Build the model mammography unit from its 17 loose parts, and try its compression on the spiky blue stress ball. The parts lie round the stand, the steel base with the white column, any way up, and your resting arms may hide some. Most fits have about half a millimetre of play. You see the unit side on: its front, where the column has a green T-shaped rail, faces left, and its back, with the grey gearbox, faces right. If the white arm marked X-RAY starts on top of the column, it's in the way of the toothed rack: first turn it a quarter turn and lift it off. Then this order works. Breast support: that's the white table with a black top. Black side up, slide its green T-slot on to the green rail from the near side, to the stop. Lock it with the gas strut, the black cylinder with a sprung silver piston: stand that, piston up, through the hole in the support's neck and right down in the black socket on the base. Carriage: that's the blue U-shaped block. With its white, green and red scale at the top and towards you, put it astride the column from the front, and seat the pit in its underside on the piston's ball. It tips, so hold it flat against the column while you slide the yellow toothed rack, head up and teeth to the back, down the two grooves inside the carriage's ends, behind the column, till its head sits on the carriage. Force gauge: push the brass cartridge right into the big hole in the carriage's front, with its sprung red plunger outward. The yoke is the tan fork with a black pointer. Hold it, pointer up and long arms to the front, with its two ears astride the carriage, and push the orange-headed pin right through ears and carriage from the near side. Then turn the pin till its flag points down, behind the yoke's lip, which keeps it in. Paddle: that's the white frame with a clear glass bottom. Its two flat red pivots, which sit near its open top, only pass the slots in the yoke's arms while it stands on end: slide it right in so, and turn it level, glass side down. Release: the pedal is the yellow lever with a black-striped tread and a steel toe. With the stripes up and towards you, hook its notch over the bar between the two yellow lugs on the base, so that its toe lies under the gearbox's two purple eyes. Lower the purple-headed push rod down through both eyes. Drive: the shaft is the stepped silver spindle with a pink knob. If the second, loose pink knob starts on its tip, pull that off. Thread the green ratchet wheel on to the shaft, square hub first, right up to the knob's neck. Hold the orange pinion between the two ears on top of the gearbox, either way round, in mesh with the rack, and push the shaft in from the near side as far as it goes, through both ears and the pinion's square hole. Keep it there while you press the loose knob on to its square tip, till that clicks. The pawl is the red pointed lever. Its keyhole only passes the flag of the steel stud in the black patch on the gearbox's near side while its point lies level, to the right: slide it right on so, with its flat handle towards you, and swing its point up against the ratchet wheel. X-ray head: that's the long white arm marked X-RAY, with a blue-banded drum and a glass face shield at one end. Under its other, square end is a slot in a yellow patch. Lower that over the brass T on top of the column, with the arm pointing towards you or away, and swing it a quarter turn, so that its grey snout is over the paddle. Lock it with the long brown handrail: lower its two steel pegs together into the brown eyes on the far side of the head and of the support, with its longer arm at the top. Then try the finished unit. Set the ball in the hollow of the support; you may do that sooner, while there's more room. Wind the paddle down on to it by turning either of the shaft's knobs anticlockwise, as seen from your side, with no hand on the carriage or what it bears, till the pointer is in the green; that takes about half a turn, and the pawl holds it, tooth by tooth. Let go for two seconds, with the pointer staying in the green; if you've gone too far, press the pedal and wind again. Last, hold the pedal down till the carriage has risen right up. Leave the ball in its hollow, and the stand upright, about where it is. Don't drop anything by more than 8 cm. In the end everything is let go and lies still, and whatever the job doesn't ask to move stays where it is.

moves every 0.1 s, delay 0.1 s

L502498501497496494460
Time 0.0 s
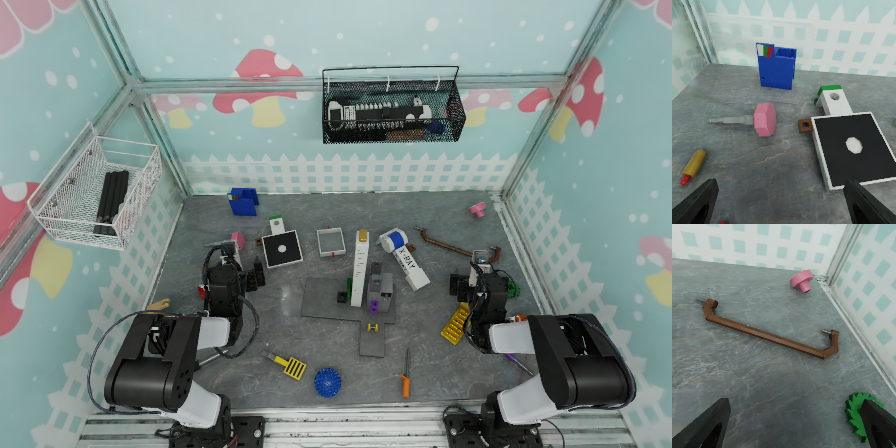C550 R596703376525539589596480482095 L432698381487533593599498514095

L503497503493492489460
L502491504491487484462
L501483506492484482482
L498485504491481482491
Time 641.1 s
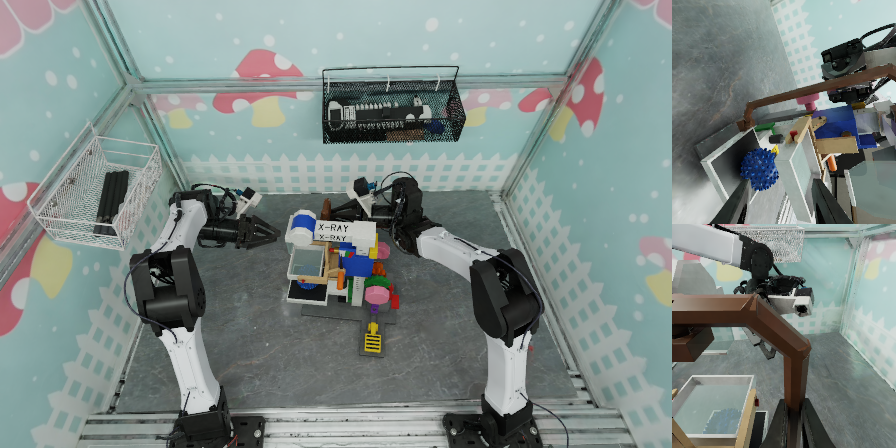C550 R494660389401509510510502599012 L462671382594533511534412466047

R500499499502500502500
R499499499504499502500
R499499499505499501500
R500499499505499501500
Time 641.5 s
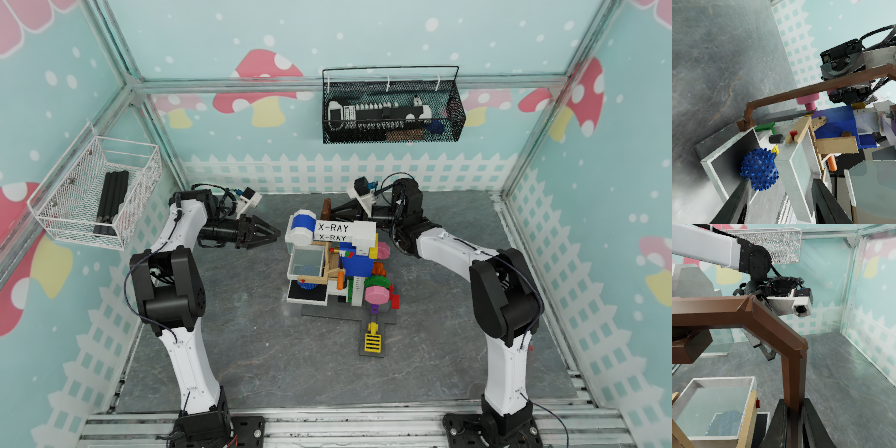C550 R494660389401508510511504599013 L462671382594533511534412466047

R500499499505499501500
R499499499505499501514
R499499499505499501512
R500498500506499501507
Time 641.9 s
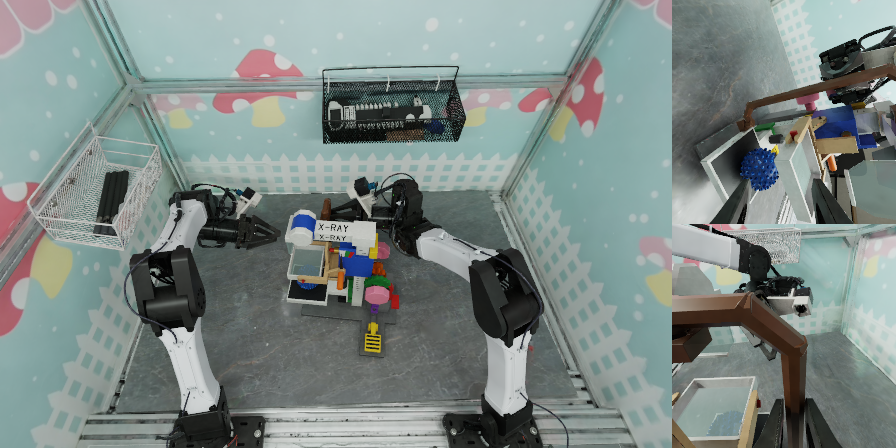C550 R494661389401508510511506599021 L462671382594533511534412466047

R501493501507500501500
R502490501508500501500
R502491501507500501500
R502492501505500501500
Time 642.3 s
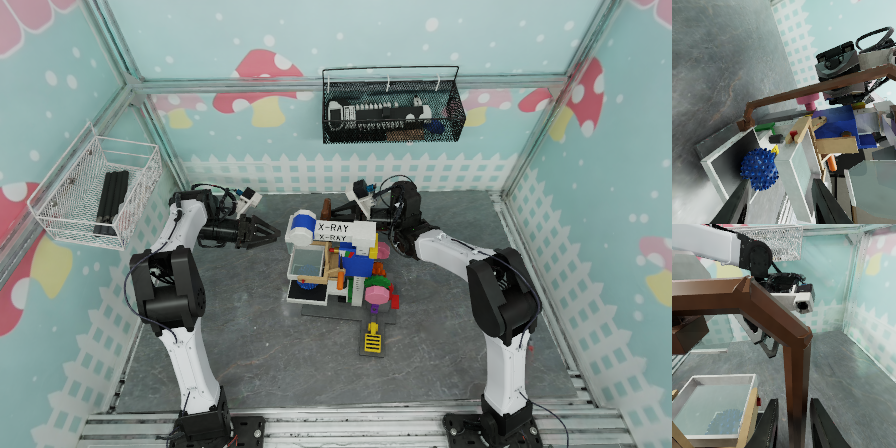C550 R494662389401508510510504599025 L462671382594533511534412466047

R502493501503500501500
R501494501
R501495500
R501495500
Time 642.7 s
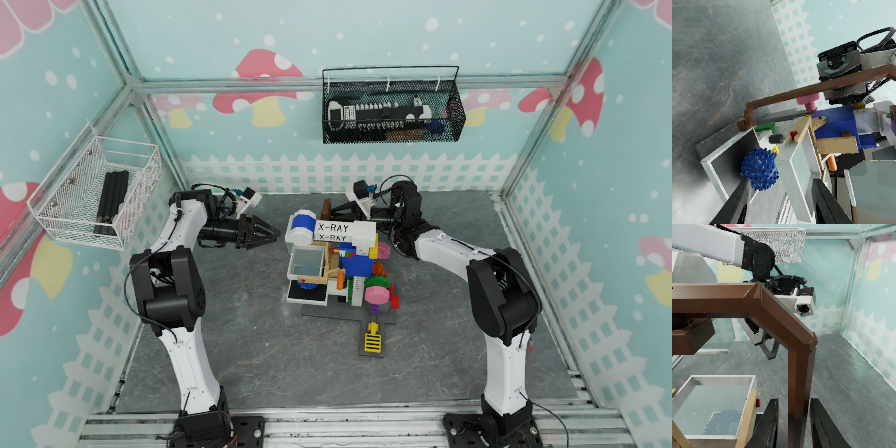C550 R494661389401507510510501600025 L462671382594533511534412466047

R501495500
R500495500
R500495500
R500496500
R500496500
R500496500
R500496500
R500496500
R500497499
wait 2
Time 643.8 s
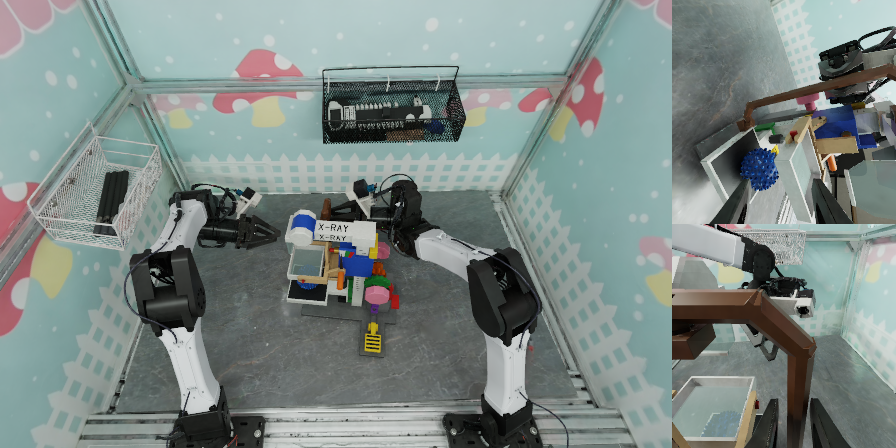C550 R493660389401507510510501600025 L462671382594533511534412466047

hold
R508498499 L499486498504500505524
R515499499 L499471496508500510524
R517501499 L499466496510500512513
R524506499 L500455492513499515500
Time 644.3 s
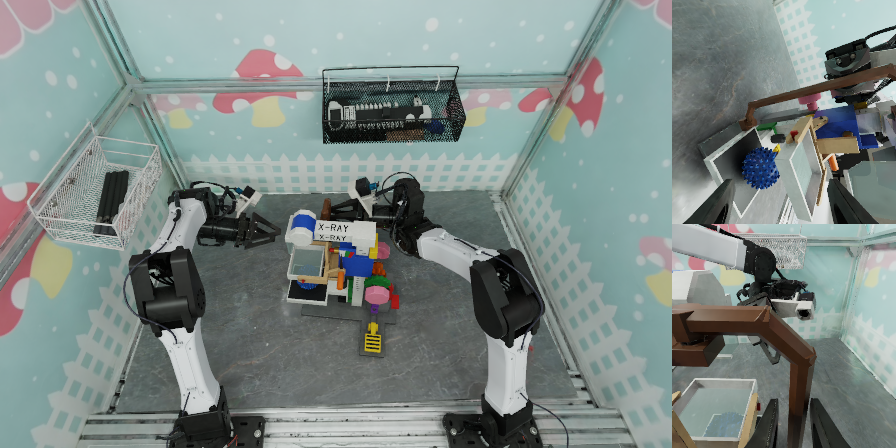C550 R495657389401505510510499600025 L461669382593536512538415464071

R527510497 L500453488512498516500
R524512496498499498500 L499462489509498515500
R530510494 L499462488509497516500
R536509492 L500464485509496517500
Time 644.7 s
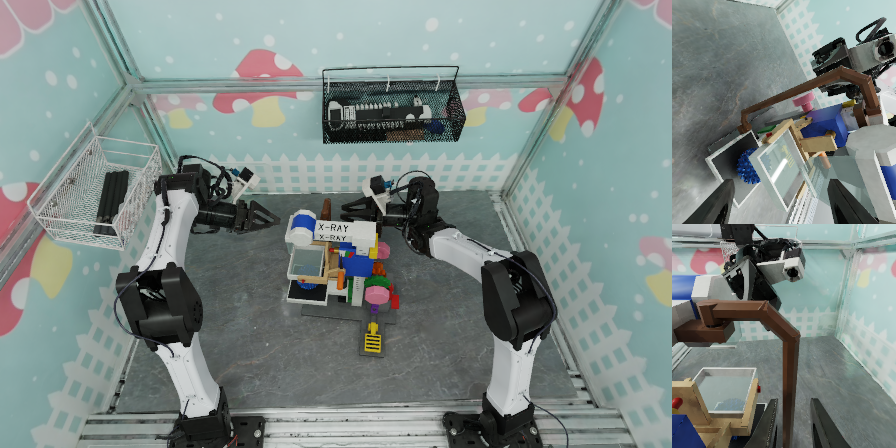C550 R503656389401505511511499599025 L462655380587546518549427453071

R534511492497499498500 L501469485508496516500
R537510493497499498500 L503466482510496516500
R538511491497498498500 L504465481511496518500
R533514491496498498500 L503472484509496516500
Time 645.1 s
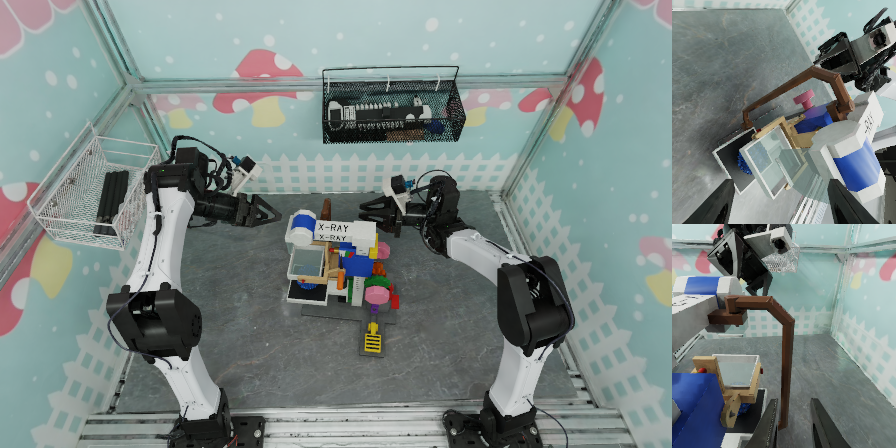C550 R515655388401505511511498599025 L464645375579556524559439447071

R536514491496498498500 L506473483510497517500
R537514490496497499500 L507477482510497518500
R533514491495497499500 L507481485509497516500
R521514492495498499500 L510482485511498517500
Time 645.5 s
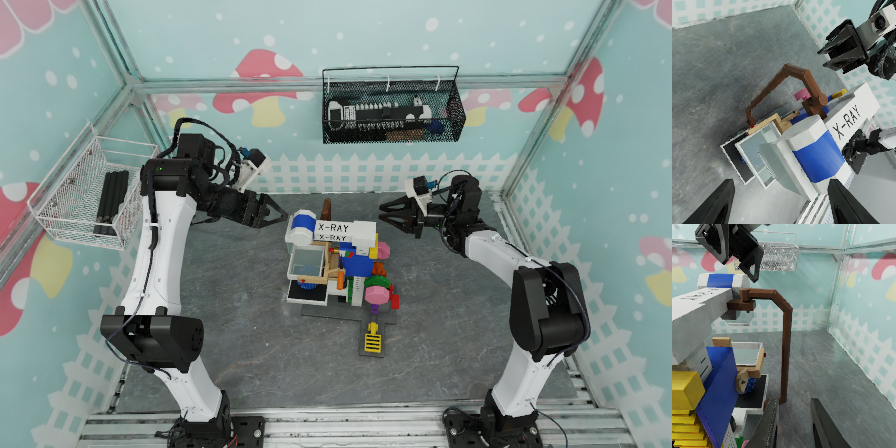C550 R527654387401506512512497599025 L468637370570565529567454441071

R507514492495497499500 L512483486513498519500
R500514493495497499500 L518485489516499521500
R499514494495498500500 L521487491518500521500
R499513496496499500500 L520490498520500520500
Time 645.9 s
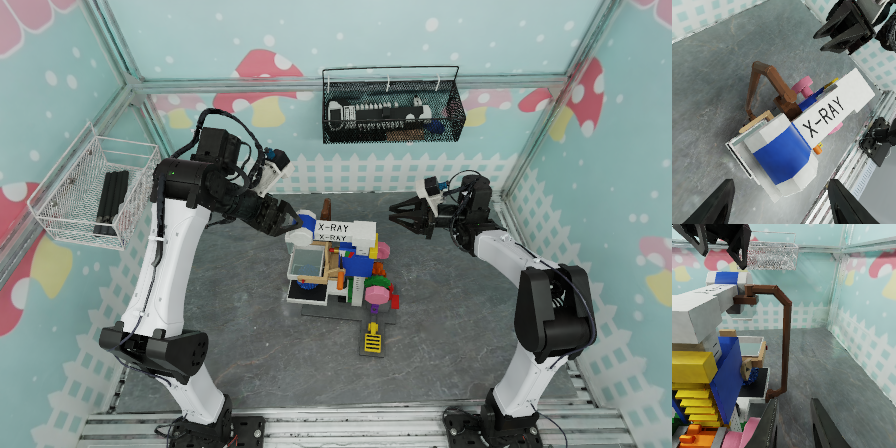C550 R531654386401506511511497599025 L476633363560573532569473433071

R499512496496499500500 L520490506523500519500
R499509498497499500500 L523491511525500518500
R499506499 L525491513526500516500
R499505499 L526492512527499515500
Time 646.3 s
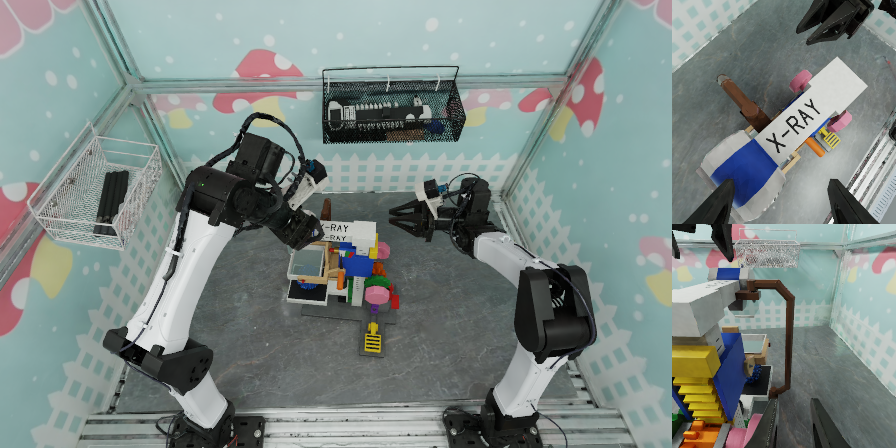C550 R531656385401506510510499599025 L487634359549578539566497425071

R499505500 L526491511529499514500
R499503501 L524490507530498514500
R499502501 L521489503531498513500
R499502501 L514488498531496512500
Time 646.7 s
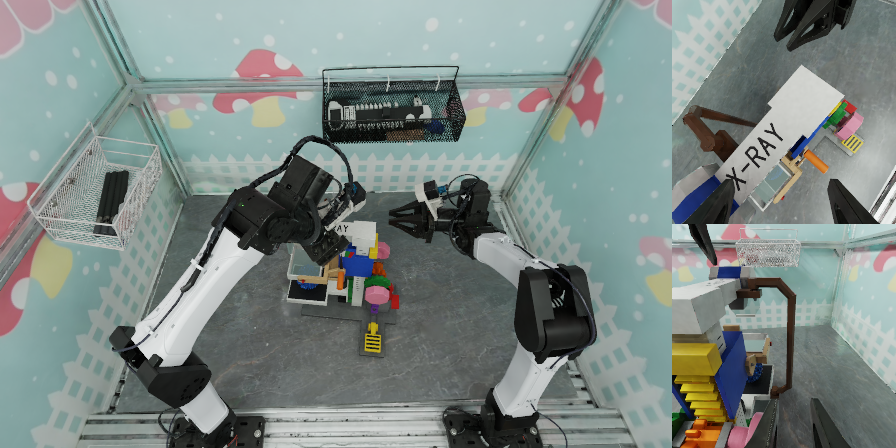C550 R531657385401506510510500599025 L499637356539577550557522421071

R500502501 L509489495531495512500
R500502501 L502489492531495512500
R500502501 L498491491531495512500
R500502501 L495493492530495512500
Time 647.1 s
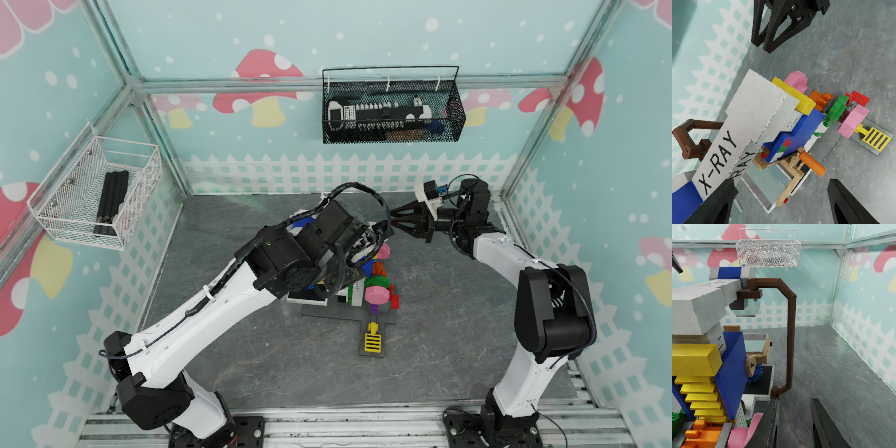C550 R531657385401506510510500600025 L504642347530571564546549426071

R500502501 L495493494529495511500
R500502501 L500494497529496511500
R500502501 L503496499529497510500
L510499500529498510500
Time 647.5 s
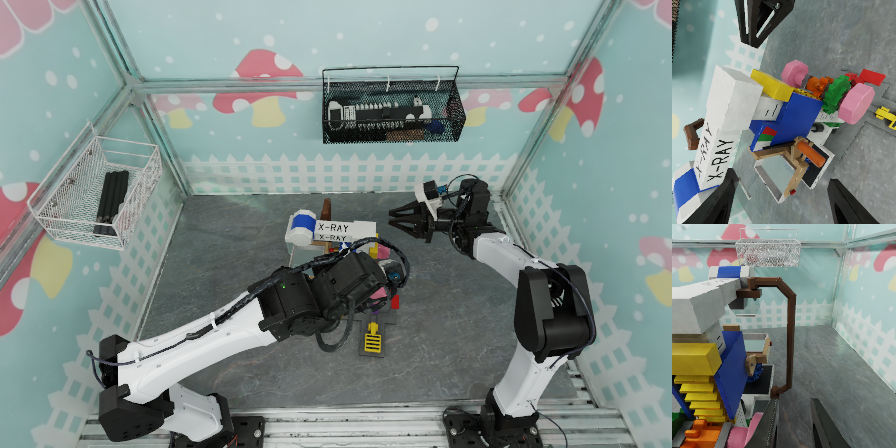C550 R531657385401506510510500600025 L505647340522560577531571437071

L515500502529499509500
L523500503529499507500
L528502504528500505500
L523497506523498502500
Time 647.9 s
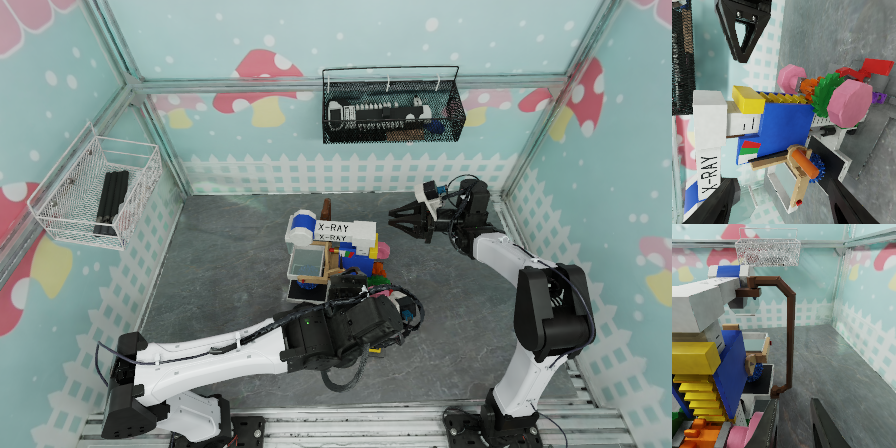C550 R531658385401507510510500600025 L511654337519545587513587452071

L524501505521497501500
L525503504522497500500
L525507502520498500500
L521515501520497501500
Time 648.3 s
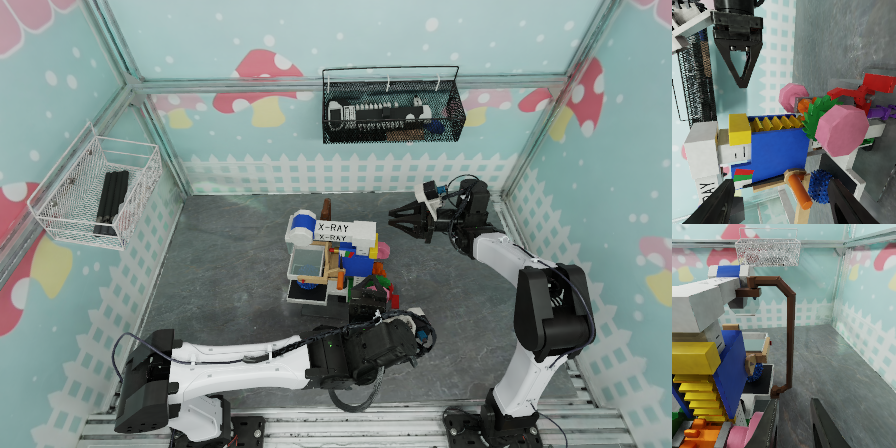C550 R531658385401507510510500600025 L519661337520531593503594467071

L518514500521495499500
L515514499521495497500
L509503499516494495500
L500497499513493492500
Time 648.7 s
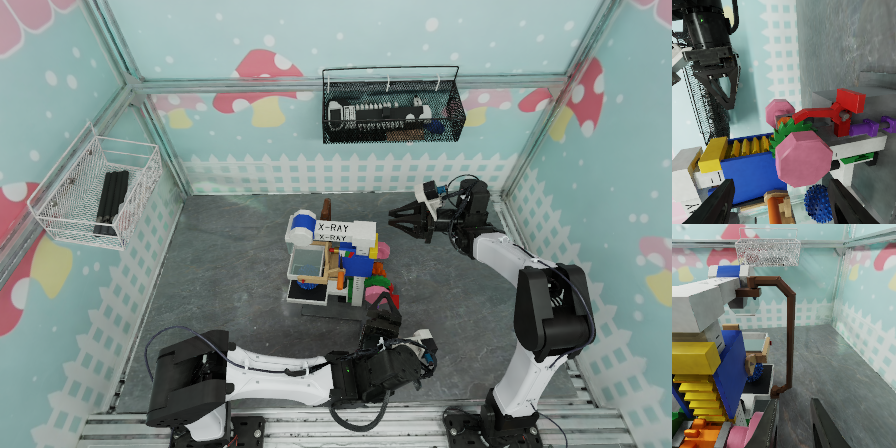C550 R531658385401507510510500600025 L525674336521519596491598483071

L493492499511492491500
L489499498510493492500
L489505498509493495500
L490503498507493495500
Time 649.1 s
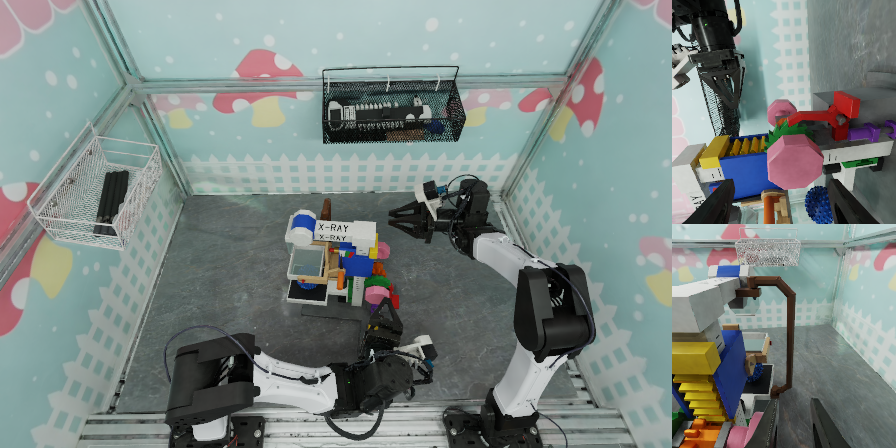C550 R531658385401507510510500600025 L525677335519510598491599492071

L491499499506494493500
L491497498505494493500
L490500498505494494500
L491502498504494495500
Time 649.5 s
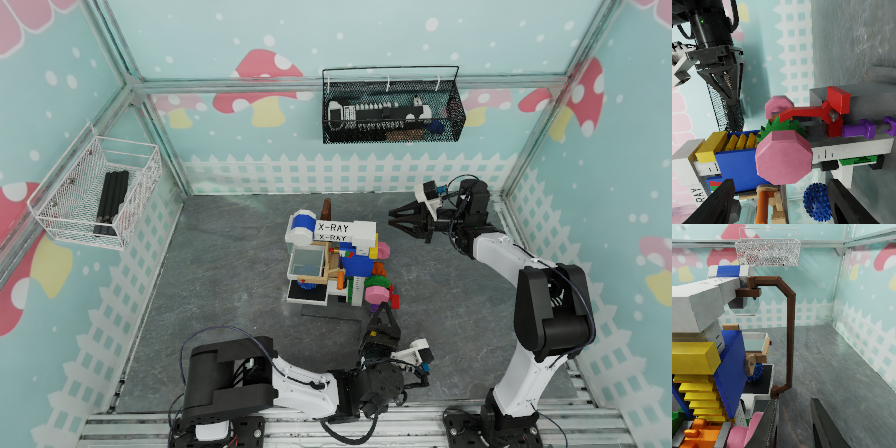C550 R531658385401507510510500600025 L524679334517505598490599497071

L491503498504495495500
L491499499503495494500
L491497499502496494500
L492495499501496494500
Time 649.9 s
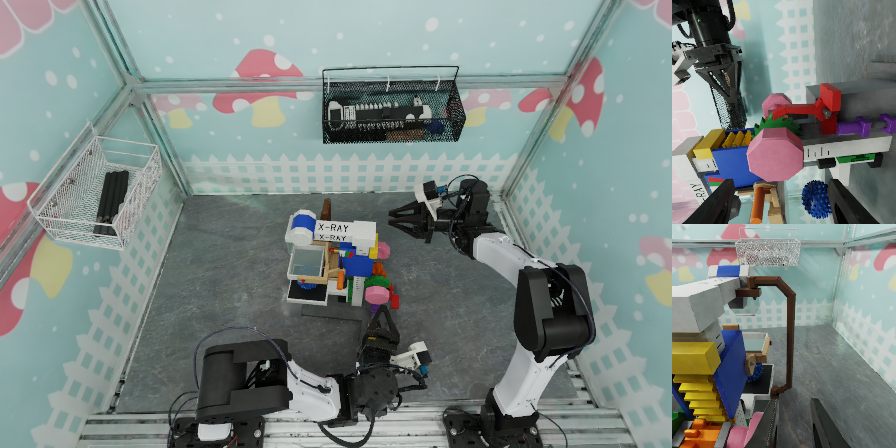C550 R531658385401507510510500600025 L524681334516502599489599500071

L493496499501496494500
L493497500501496494500
L493497500501496494500
L494499500501497496500
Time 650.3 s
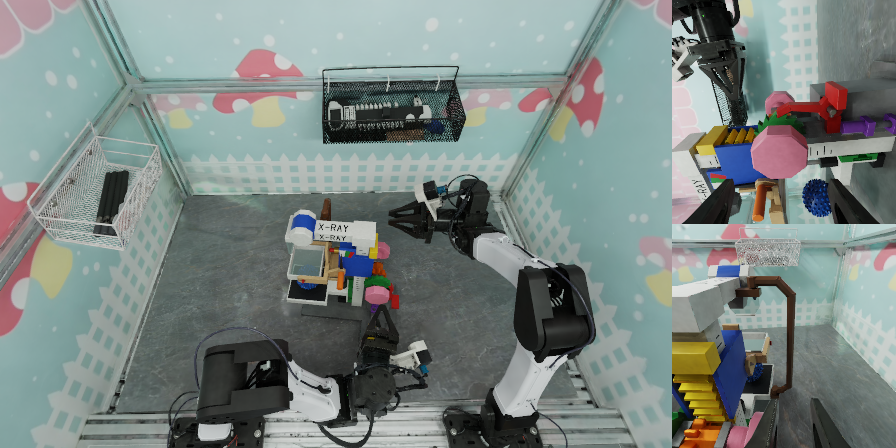C550 R531658385401507510510500600025 L523680334515501599492600501071

L496500500500498497500
hold
hold
hold
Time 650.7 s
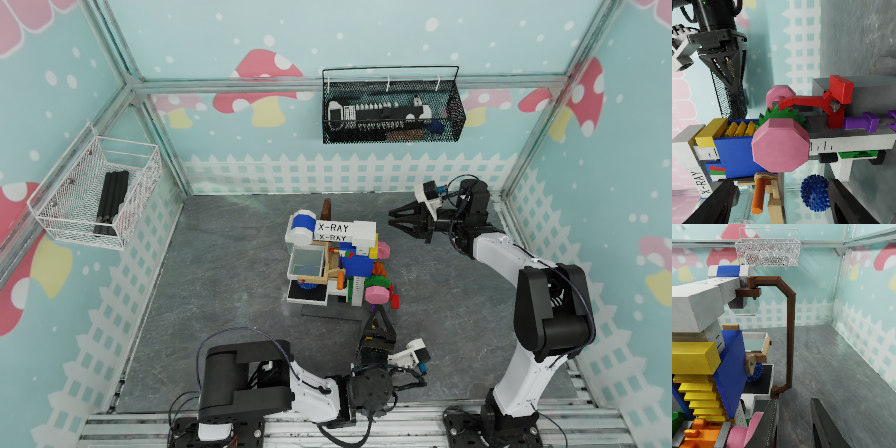C550 R531658385401507510510500600025 L522680334513500599494600501071

hold
hold
L502500510
L502499519500500501500
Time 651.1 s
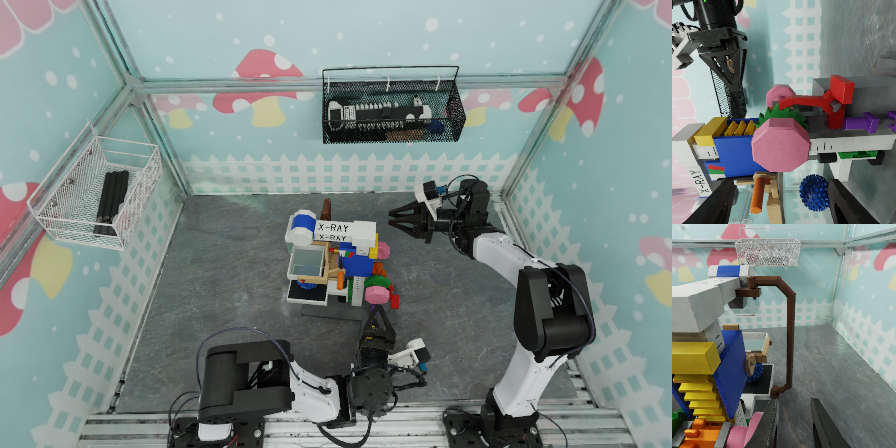C550 R531658385401507510510500600025 L522680334512500599495600501071

L503499523
L505499524
L508498520501502502500
L510498516501503502500
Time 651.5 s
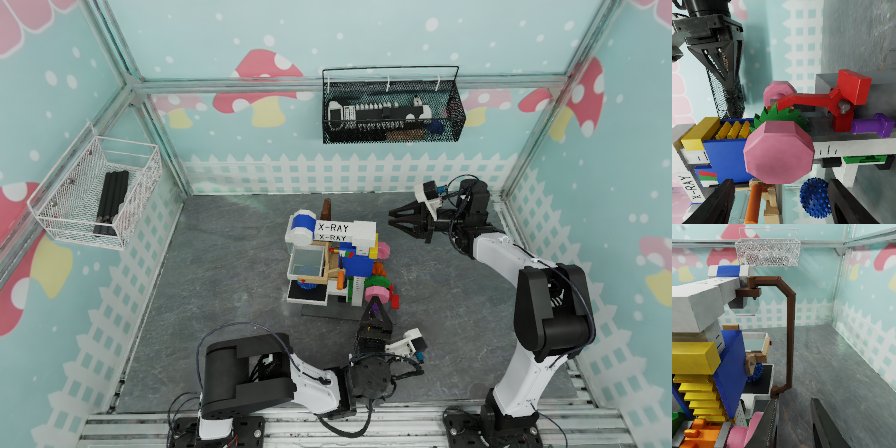C550 R531658385401507510510500600025 L521680340510500599495600501071

L509497514501503502500
L509495511501503501500
L508494511
L508495512
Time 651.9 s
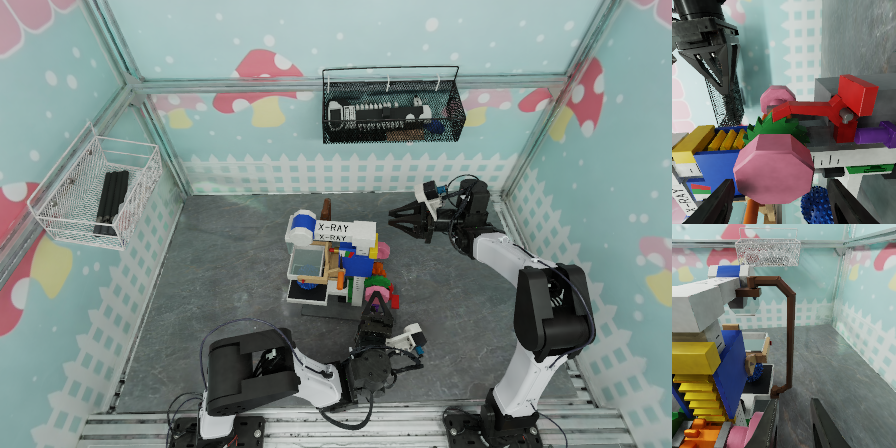C550 R531658385401507510510500600025 L521681343511500599494600501071

L507495513
L507496511
L507496508
L507496505
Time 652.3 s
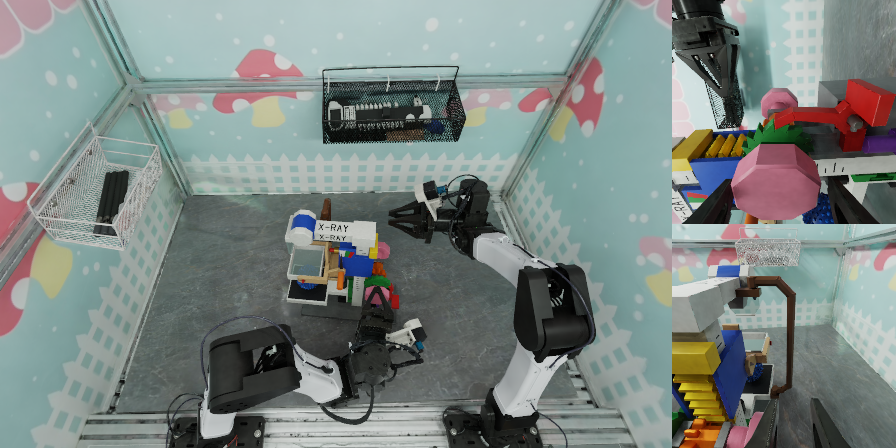C550 R531658385401507510510500600025 L522680345512500599494600501071

L506496505
L505496505
L505496505
L504497504
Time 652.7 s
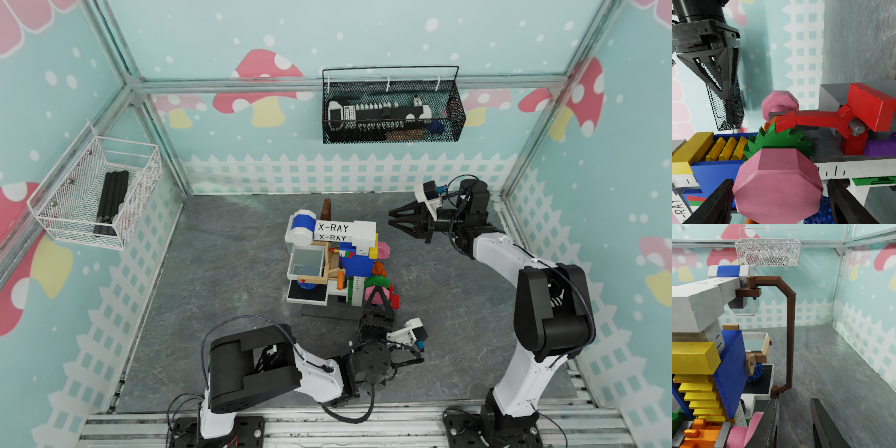C550 R531658385401507510510500600025 L523680346512500599494600501071

L503499502
hold
hold
L500501500499500500460
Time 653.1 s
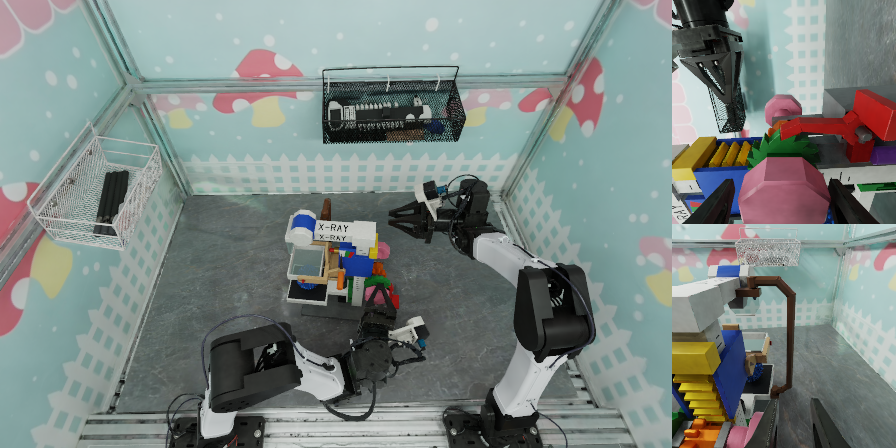C550 R531658385401507510510500600025 L524679347513499599494600501071

L500500500500500500460
L499500500500500499460
L499500500500500499460
L499500500500500499460
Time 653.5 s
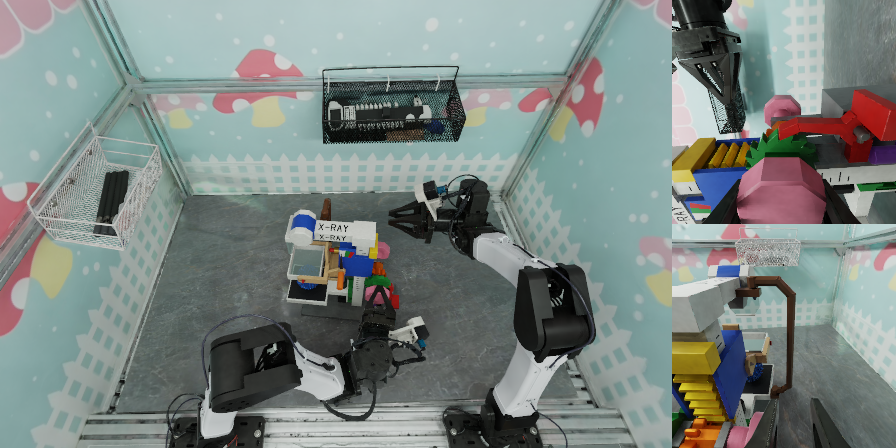C550 R531658385401507510510500600025 L524680347513500599493600501054

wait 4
L499500500499500492490
L499500501498500484490
L499500501497500478490
L499500501497500474490
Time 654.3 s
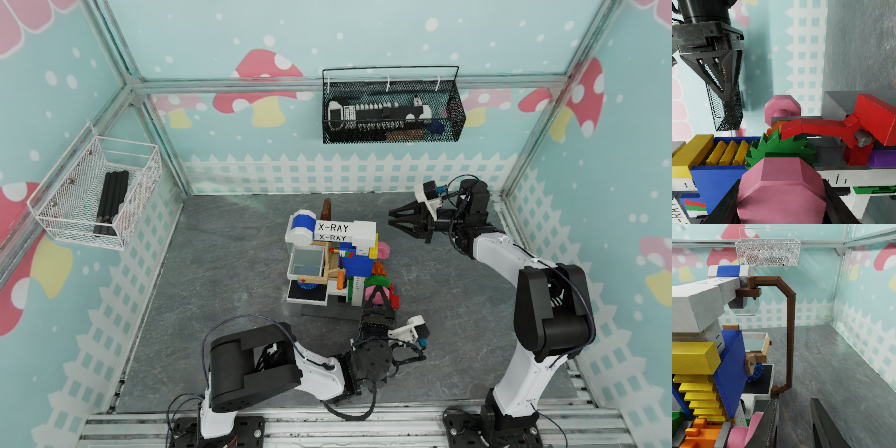C550 R531658385401507510510500600025 L524679347513500599501600500054

L500500501496500473490
L500500501496500472490
L500500501496500472490
L499500501496500471490
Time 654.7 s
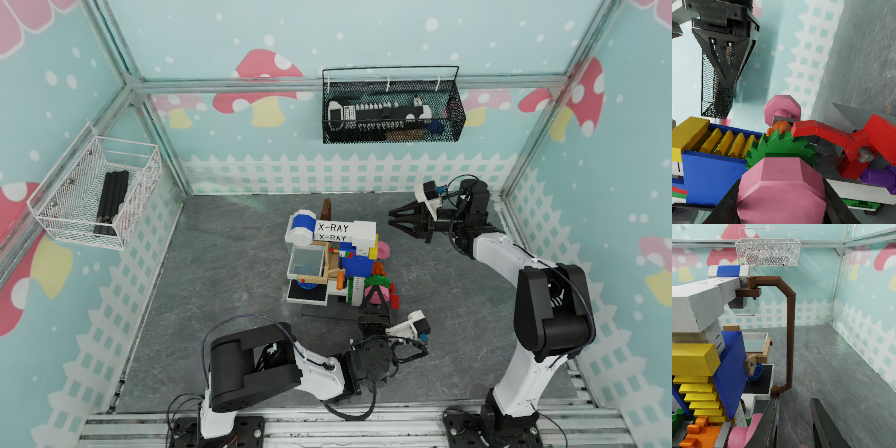C550 R531658385401507510510500600025 L524679347513499599526597497054

L499500501496500470490
L499500501496500469490
L499500501496500469490
L499500501496500469490
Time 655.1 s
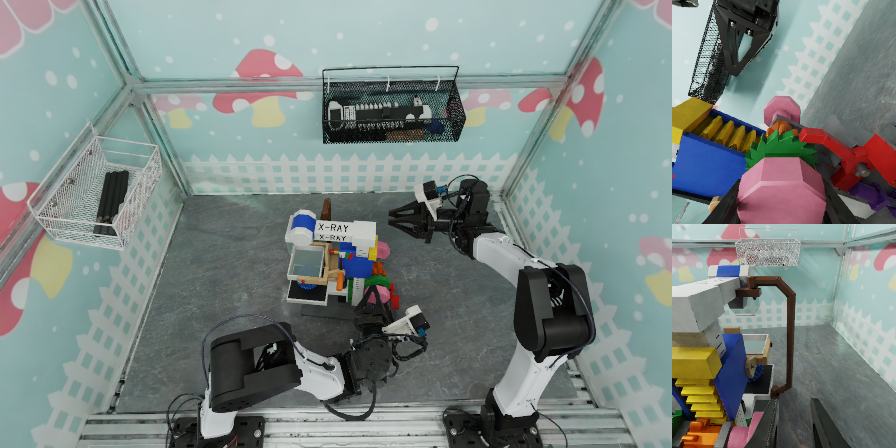C550 R531658385401507510510500600025 L524679347513499599549587495054

L499500501496500468490
L500500502496500468490
L499500501496500468490
L500500501496500468490
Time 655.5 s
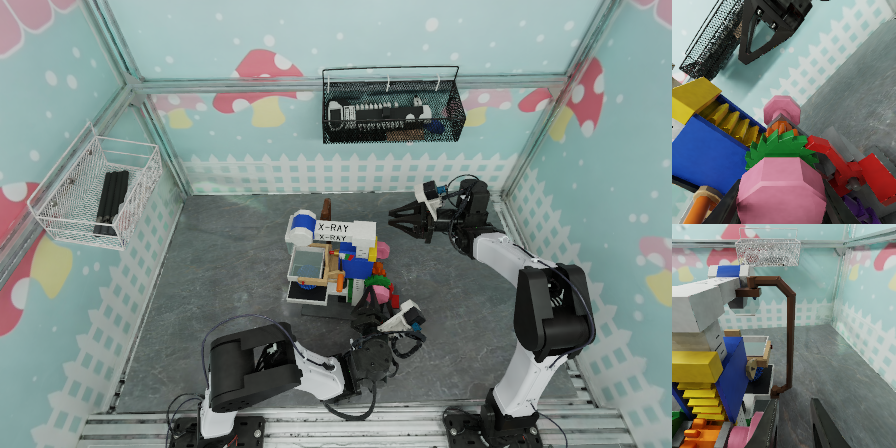C550 R531658385401507510510500600025 L523679347512499599571570492054

L500500501496500468490
L500500501496500468490
L500500501496500468490
L500500501496500468490
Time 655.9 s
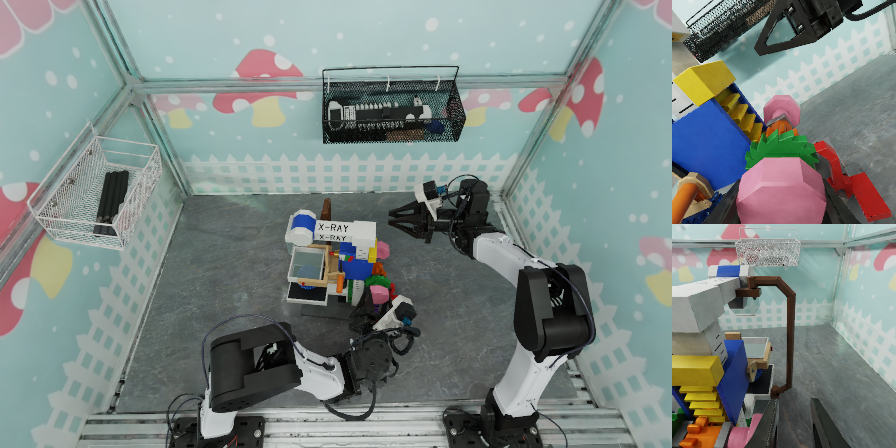C550 R531658385401507510510500600025 L523679347512499599587548490054

L500500501496500469490
L500500501496500469490
L500500501496500469490
L500500501496500469490
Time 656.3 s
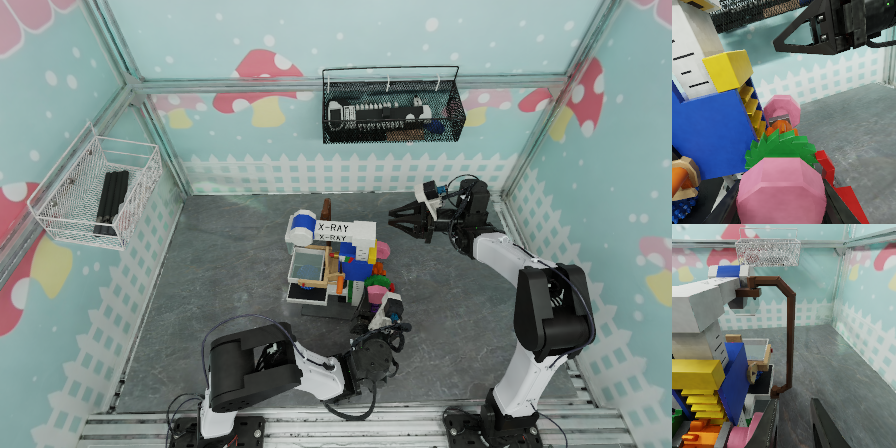C550 R531658385401507510510500600025 L523679347511499599597522489054

L500500501496500469490
L500500501496500469490
L500500501496500470490
L500500501496500470490
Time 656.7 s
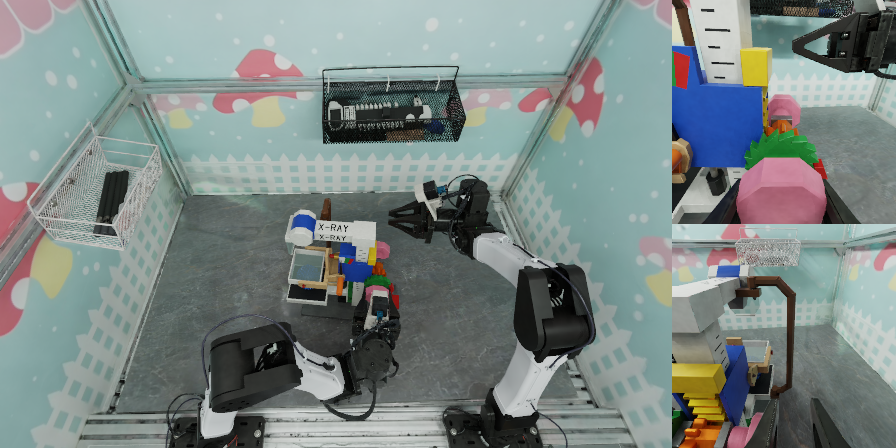C550 R531657385401507510510500600025 L523679347511499599599493489054

L500500501496500470490
L500500501497500471490
L500500501497500471490
L500500501496500471490
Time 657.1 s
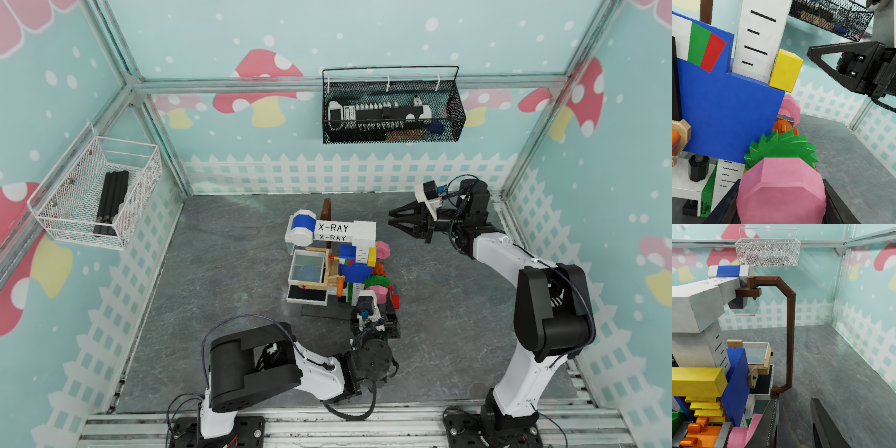C550 R531657385401507510510500600025 L523679347510500599594466490054

L500500501496500470490
L500500501496500469490
L500500501496500470490
L500500501496500470490
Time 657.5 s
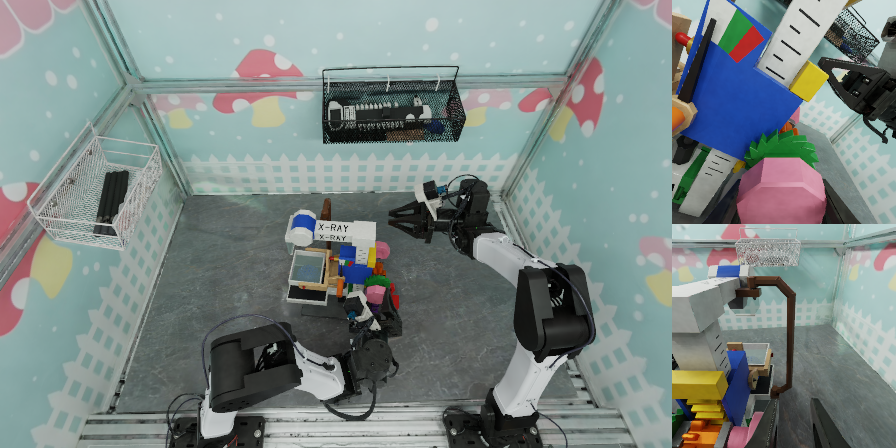C550 R531657385401507510510500600025 L523679347510500599581442492054

L500500501496500470490
L500500501496500470490
L500500501496500470490
L500500501496500470490
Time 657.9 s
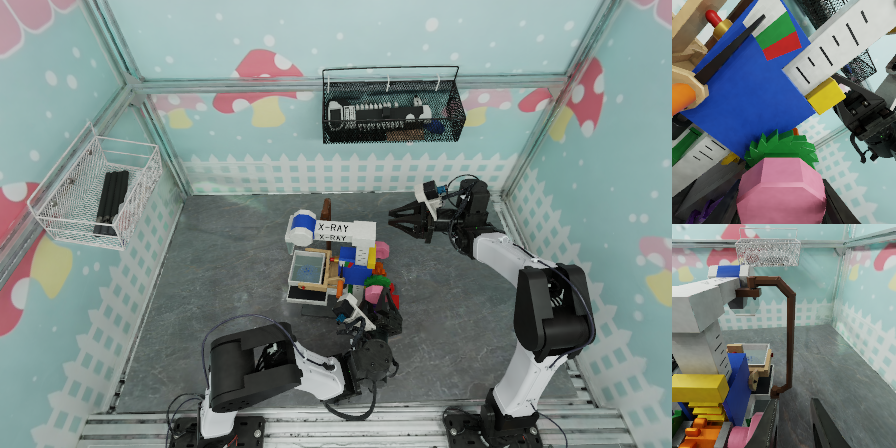C550 R531657385401507510510500600025 L522679347510501599562422494054

L500500501496500470490
L500500501496500470490
L500500501496500470490
L500500501496500470490
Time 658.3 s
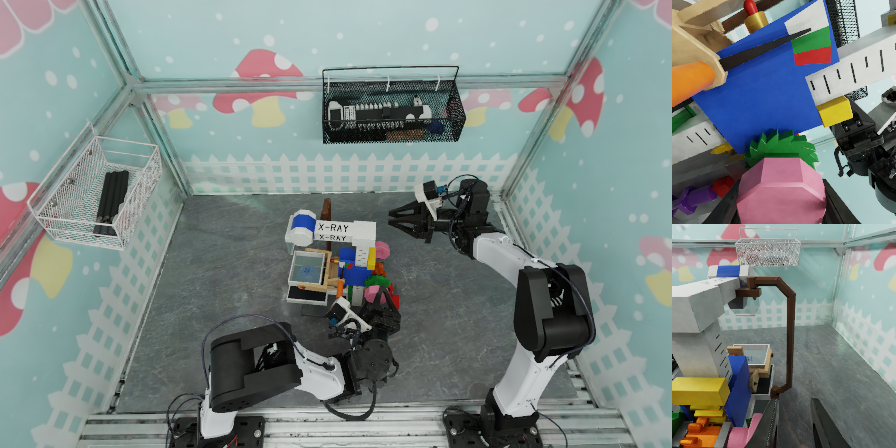C550 R531657385401507510510500600025 L522679347510501599540408497054

L500500501496500469490
L500500501496499467490
L500500501497499475490
L500500501498499482490
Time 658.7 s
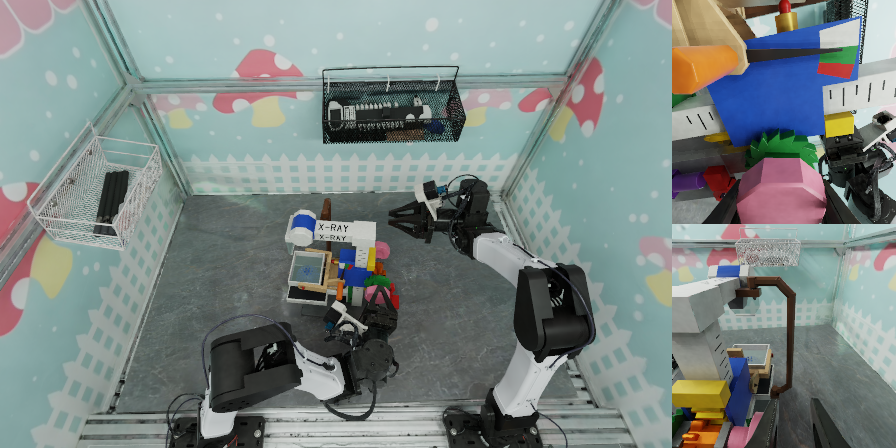C550 R531657385401507510510500600025 L522679347510501599517401500054

L500500501498499488490
L500500501499499492490
L500500502499499494490
L500500502499499495490
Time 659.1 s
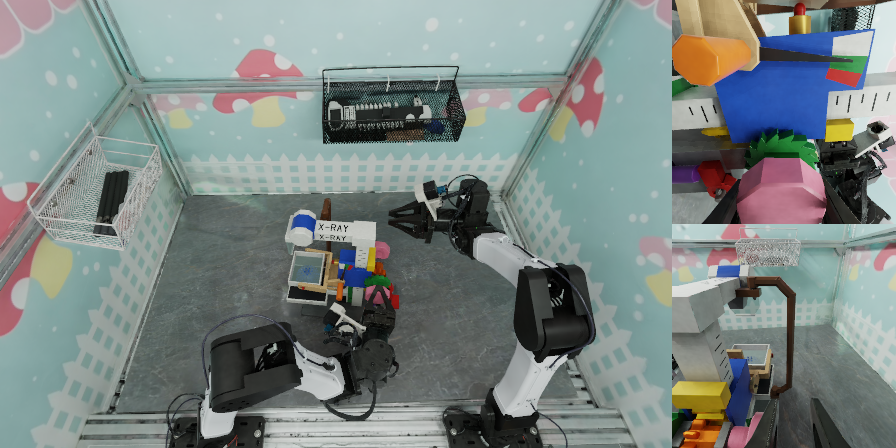C550 R531657385401507510510500600025 L522680347510501599508400501054

L500500502499499496490
hold
hold
hold
